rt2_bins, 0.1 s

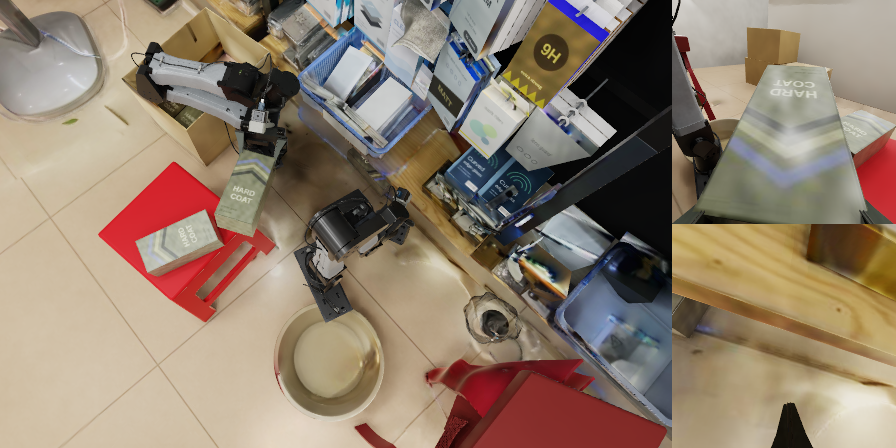R 282 -167 121, 66 15 -74, 51 -81 30, 0. L -32 41 400, -56 -83 -6, -83 55 10, 72. Camera -43 -405 1304, 12 25 -96, 90 -43 0

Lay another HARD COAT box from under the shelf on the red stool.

0 127 140 126 120 125 141 255 117 132 132 126 126 115 164
